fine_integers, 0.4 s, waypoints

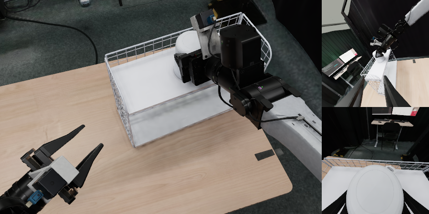R 467 -162 276, 89 16 -43, 18 -98 0, 83. L 276 104 347, 51 -86 8, -71 -47 -53, 42. Camera 54 43 785, 49 -15 -86, -29 -96 0
46669,-16247,27635,-25714,-2275,-16183,8262,27634,10439,34733,13445,-13690,20269,4175

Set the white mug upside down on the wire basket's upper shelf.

46504,-16201,27155,-25867,-2250,-15891,4713,27621,10432,34735,13426,-13701,20257,4216
